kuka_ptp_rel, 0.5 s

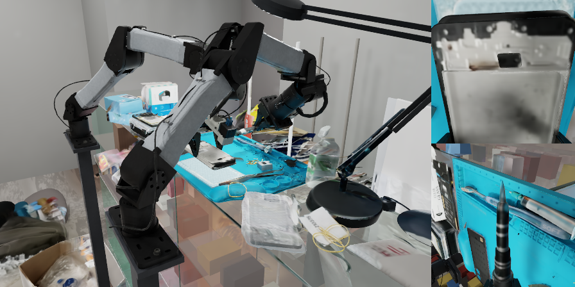R joints 11 140 121 -70 -47 4, 443 -93 85, -13 72 -68, 9 -68 -73, 14. L joints -58 143 132 -77 3 29, 258 -109 54, -1 -6 -100, -100 -6 2, 74. Camera -141 -825 371, 48 81 -34, 86 -51 0

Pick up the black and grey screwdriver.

R: PTP_REL {A1 0.04, A2 0.43, A3 0.87, A4 -0.56, A5 0.06, A6 -0.18}
R: GRIP(0.0)
L: PTP_REL {A1 -0.77, A2 1.86, A3 -0.11, A4 1.77, A5 -0.04, A6 -0.76}
L: GRIP(60.4)
